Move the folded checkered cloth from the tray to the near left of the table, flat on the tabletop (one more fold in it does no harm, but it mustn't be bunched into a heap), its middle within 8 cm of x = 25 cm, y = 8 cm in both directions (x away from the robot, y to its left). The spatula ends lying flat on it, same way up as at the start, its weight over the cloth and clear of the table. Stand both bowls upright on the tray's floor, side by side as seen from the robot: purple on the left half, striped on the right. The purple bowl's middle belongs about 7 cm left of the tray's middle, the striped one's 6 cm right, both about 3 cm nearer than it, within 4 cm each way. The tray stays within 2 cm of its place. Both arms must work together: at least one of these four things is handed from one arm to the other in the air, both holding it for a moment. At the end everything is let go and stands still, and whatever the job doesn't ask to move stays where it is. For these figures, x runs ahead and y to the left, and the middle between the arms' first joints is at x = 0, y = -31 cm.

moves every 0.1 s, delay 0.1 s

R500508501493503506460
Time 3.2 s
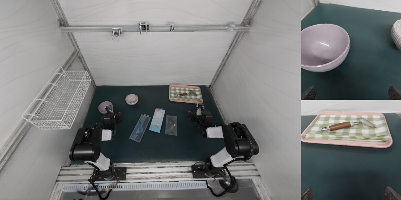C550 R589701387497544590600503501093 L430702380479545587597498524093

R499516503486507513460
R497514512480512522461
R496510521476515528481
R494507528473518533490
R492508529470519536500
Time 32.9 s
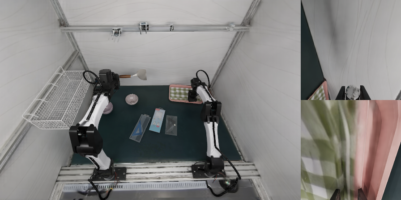C550 R592716430500597526492526404021 L446635414505534594501406534018

R502513495497500500479
R502515495497501500489
R502515495497501499492
R501514495497501499492
R502513495497501499492
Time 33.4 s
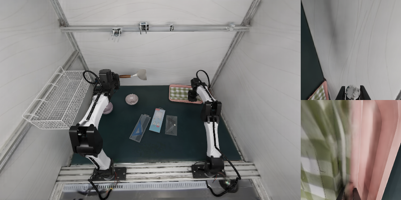C550 R592716430500596526492526404009 L446635414505534594501406534018

R502513495497501499492
R502513495497501499492
R502513495497501499492
R502513495497501499492
R501512495497501499492
R502512495497501499492
R502512495497501499492
R502512495497501499492
R501512495497501499492
R501512495497500499492
R501512495497500499492
R502512495497501499492
R501511495497500499492
R501512495497500499492
R502512495497500499505
R501512495497501499500
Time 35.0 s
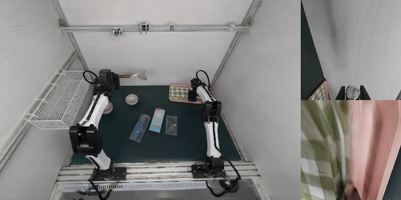C550 R592717430500596526492526404009 L446635414505534594501406534018

R502511495497501499500
R501512495497500499500
R501512495497500499500
R502511495497501499500
R502512495497500499500
R501512495497500499500
R501512495497500499500
R502511495497501499500
R502511495497500499500
R502511495497501499500
R501511495497501499500
R501512495497500499500
R501511495497500499500
R502511495497501499500
R502511495497501499500
R501511495497500499500
R502499497500501499500
R501486499504501499500
R501472499507501498500
R501458500509501498500
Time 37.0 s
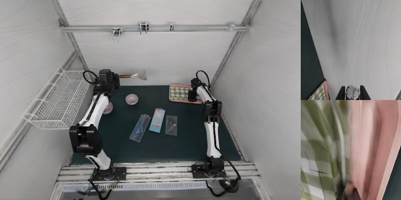C550 R592717430500596528492528404009 L446635414505534594501406534018

R500444500511500498500
R499431502515500498500
R498418504519500498500
R496410504522499497500
R494407501524498497500
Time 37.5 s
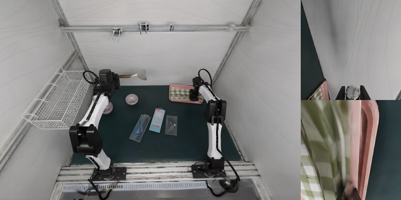C550 R593703426501594535492535407009 L446635414505534594501406534018

R492408495525497497500
R482412490525495498500
R472415489525493498500
R451426487523489499500
R436437485520486500500
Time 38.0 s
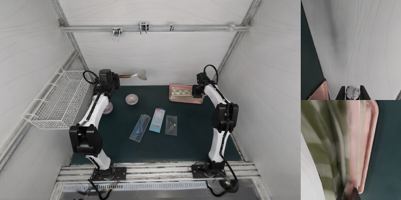C550 R587681419499586552497552414009 L446635414505534594501406534018

R425451483517484501500
R421459483515483502500
R421463483515484502500
R421463483515484503500
R421461482515485504500
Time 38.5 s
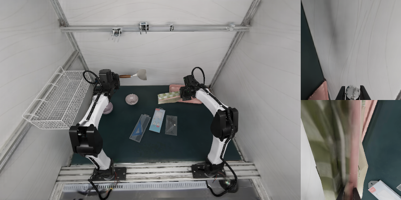C550 R556678408485582555518557420009 L446635414505534594501406534018

R421459482516485505500
R421460482516486507500
R422461481516487508500
R421461480516487509500
R420463480515488510500
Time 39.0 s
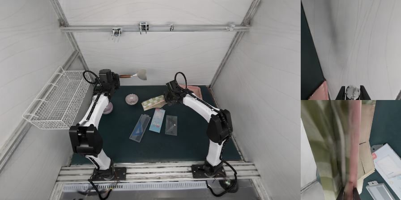C550 R524675397470578555535563431009 L446635414505534594501406534018

R419467479514488510500
R418471480514488511500
R416473482513488511500
R416472482513488512500
R415468482514488513500
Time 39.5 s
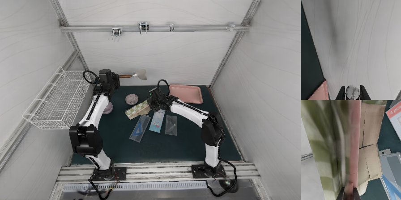C550 R493676384455573552546569444009 L446635414505534594501406534018

R415467480513488514500
R414467478513488514500
R413466478513487515500
R418468478513488515500
R422470479513488516500
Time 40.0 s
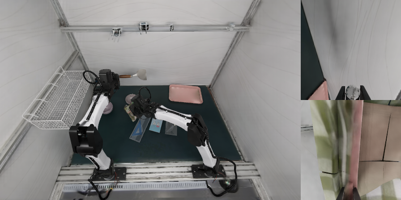C550 R462678373440565548549576458009 L446635414505534594501406534018

R429474480513490517500
R432476481512490517500
R435479481512491517500
R437484481511491517500
R440487479510491516500
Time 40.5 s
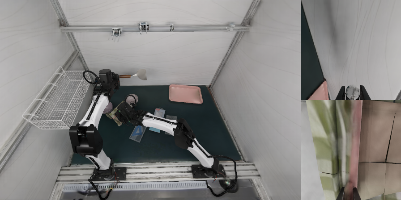C550 R438683364428554544545584471009 L446635414505534594501406534018

R441484478510490516500
R449477480509492516500
R458472483508493515500
R472467487506495513500
R482463491505496512500
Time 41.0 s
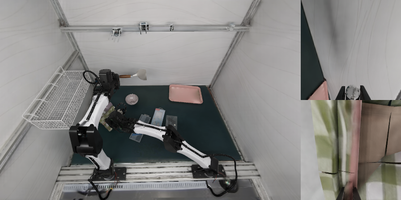C550 R423689358421545541540589479009 L446635414505534594501406534018

R489463493504497510500
R490464493504498510500
R490463494504498510500
R490463494504498510500
R490464494504498510500
R490463494504498510500
R490464494504498510500
R490463494504498510500
R490464494504498510500
R490463494504498510500
R490464494504498510500
R500500500500500500500
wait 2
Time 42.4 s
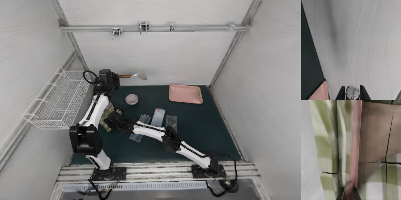C550 R423690358421546540541589479009 L446635414505534594501406534018

R497496497
R496492497
R496490498501500503500
R497490500501500503500
R497490500501500503500 L499513495492503504490
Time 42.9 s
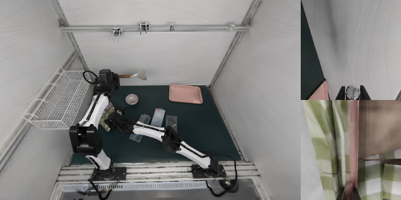C550 R423691358422547540542588478009 L446635414505534594501406534018

R497490501501500503500 L498527489483505508490
R497490500501500503500 L494536482474508512490
R497490500501500503500 L491537478470510514490
R497489500501500503500 L489539478468510515490
R497489500501500503500 L489547477464511516490
